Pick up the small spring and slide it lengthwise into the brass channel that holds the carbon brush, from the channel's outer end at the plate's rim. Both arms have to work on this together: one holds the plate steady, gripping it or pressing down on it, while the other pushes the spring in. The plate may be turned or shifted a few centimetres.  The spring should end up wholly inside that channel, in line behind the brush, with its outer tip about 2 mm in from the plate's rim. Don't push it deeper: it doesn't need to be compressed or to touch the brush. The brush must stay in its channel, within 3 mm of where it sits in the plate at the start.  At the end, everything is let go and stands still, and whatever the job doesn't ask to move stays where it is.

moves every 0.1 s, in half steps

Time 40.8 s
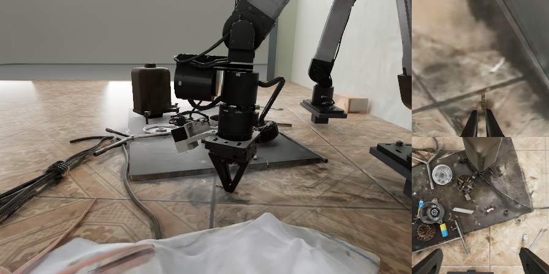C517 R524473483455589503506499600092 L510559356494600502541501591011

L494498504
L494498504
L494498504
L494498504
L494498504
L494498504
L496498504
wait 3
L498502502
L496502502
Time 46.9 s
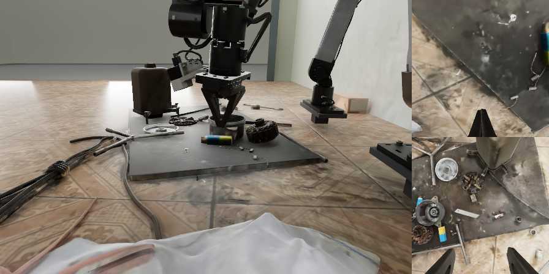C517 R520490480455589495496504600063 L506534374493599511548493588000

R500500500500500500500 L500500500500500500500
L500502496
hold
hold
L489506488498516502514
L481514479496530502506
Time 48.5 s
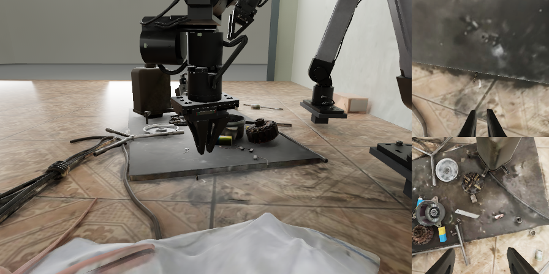C517 R520490480454589495496504600063 L498545365499600509592497539014

L477536489496542504500
L480536491496538504500
L482534493496536504500
L484538491496534504500
L488532491496526502500
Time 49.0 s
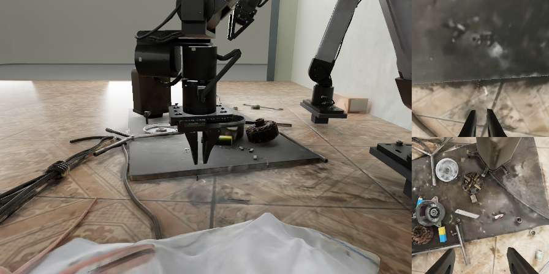C517 R520490480454589495496504600063 L496550364499600509599499517014

L490530490496516502500
L492530490496510500500
L494534492496508500500
L498538492496506498500
L498538492496506498500
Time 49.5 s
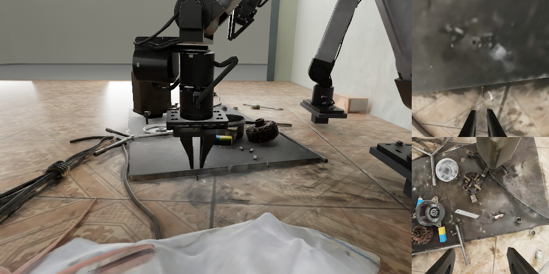C517 R520490480454589495496504600063 L495552365498600509599501510014

L502532492494504496500
L504528490494502496500
L506524490496500496500
L504522492
L506522492
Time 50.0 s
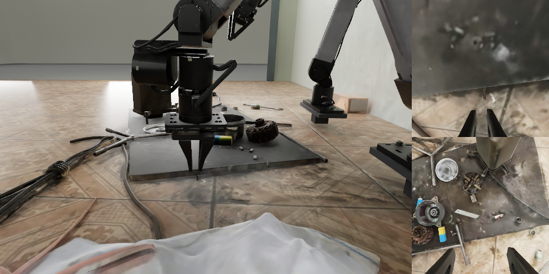C517 R520490480455589495496504600063 L494553365497600509600502509014

L508522492496500496500
L508522492496500496500
L508522492496500496500
L508522492496500496500
L508522492496500494500
L510522492496500494500
L510520492496500494500
L508516492
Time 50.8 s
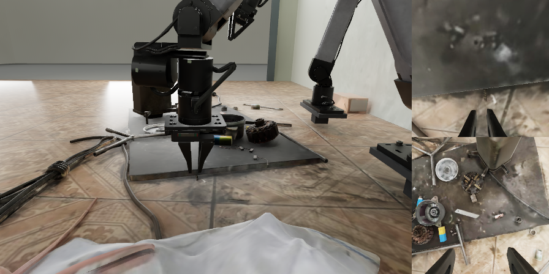C517 R520490480455589495496504600063 L494554365497600509600502509014

L508516492
L508516492
L508516492
L508516492
L508516494
L508514494
L506508496
L504504496
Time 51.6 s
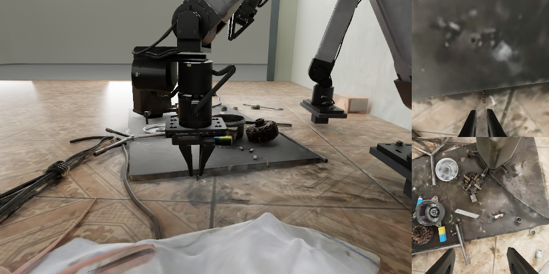C517 R520490480455589495496504600063 L495555364499600508600500509014

L504504496
L504504496
L504504496
L504504496
L504510498
L504516498
L502520498
L502520498
L500514498
L500508498
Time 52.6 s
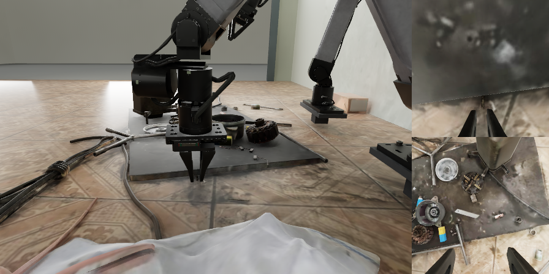C517 R520490480455589495496504600063 L495558364500600507600500509014

L500504500
hold
L502504500
L502504500
L502504500
L502504500
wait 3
L502504500
L502506502
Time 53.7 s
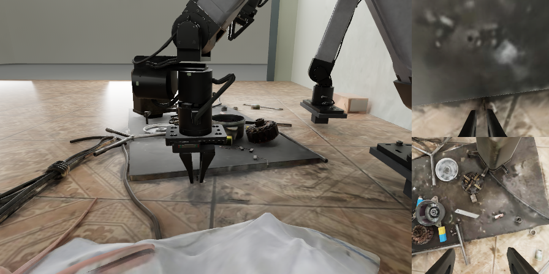C517 R520490480455589495496504600063 L495559364499600507600500509014

L502504502
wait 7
L500502502
L498500502
hold
hold
hold
hold
hold
hold
L498500504
L498498506
L498498506
L498498506
L498498504
L498498504
L498498506
L498498506
L498498504
L498498504
L498498506500500500495
L498498506500500500495
L496498506500500502495
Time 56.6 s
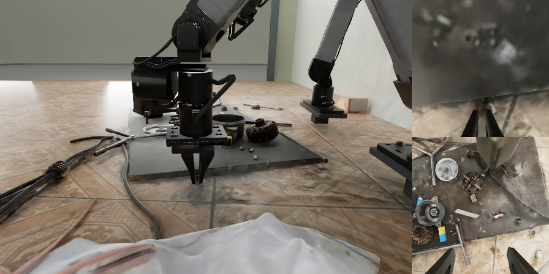C517 R520490480455589495496504600063 L495559364500600507600500509009

L496498506500500502495
L496498504500500502495
L498498504
L498498506
L498498506
L498498506
L498498504
L498498504
L498498504
L498498504
L498498504
L498498502
L498500502
L498498502
L496498502
L496498502
L496498502
L498500504
L498498504500500500508
